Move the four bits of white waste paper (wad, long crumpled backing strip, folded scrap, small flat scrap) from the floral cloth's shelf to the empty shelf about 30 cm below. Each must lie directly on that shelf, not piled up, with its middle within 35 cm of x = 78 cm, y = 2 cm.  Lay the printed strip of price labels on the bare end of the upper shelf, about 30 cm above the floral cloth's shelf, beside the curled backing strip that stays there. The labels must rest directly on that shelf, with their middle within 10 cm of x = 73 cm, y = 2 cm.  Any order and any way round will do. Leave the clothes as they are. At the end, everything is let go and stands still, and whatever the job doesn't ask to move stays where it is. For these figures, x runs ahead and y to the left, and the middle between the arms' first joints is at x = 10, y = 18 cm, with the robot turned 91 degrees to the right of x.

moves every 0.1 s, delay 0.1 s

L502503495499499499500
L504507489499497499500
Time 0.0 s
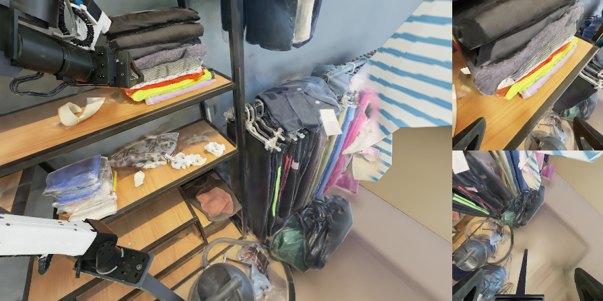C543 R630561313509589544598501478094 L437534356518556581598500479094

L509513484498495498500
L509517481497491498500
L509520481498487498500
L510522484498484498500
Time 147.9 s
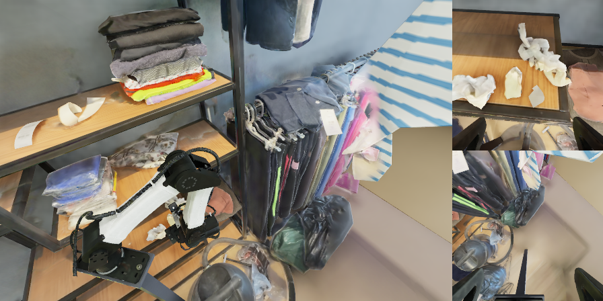C543 R630561313509589544598501478094 L432687344451559564578498562094

hold
hold
hold
hold
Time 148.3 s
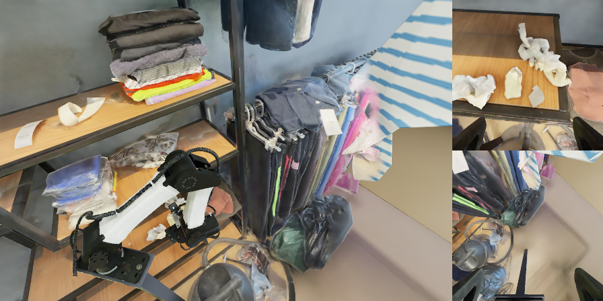C543 R630561313509589544598501478094 L432687344451559564578498562094

done
